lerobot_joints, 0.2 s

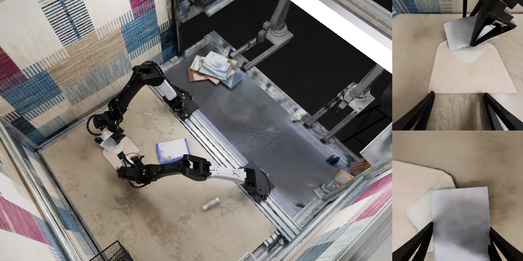R joints -8 107 66 -27 -1 -22, 409 -358 29, 36 -3 -93, 23 -97 12, 85. L joints -40 153 124 -15 36 32, 429 -190 13, 5 -82 -57, -100 -6 -1, 85. Camera 485 467 1491, -28 -35 -89, -77 63 0
{"right_j1.pos": -8.4, "right_j2.pos": 107.0, "right_j3.pos": 66.4, "right_j4.pos": -27.5, "right_j5.pos": -1.4, "right_j6.pos": -22.3, "right_grip.pos": 92, "left_j1.pos": -39.8, "left_j2.pos": 152.9, "left_j3.pos": 123.6, "left_j4.pos": -15.0, "left_j5.pos": 35.8, "left_j6.pos": 31.9, "left_grip.pos": 92}

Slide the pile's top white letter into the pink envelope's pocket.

{"right_j1.pos": -8.4, "right_j2.pos": 107.5, "right_j3.pos": 66.0, "right_j4.pos": -26.3, "right_j5.pos": -0.5, "right_j6.pos": -21.4, "right_grip.pos": 78, "left_j1.pos": -39.9, "left_j2.pos": 153.0, "left_j3.pos": 123.8, "left_j4.pos": -16.0, "left_j5.pos": 35.8, "left_j6.pos": 30.9, "left_grip.pos": 92}
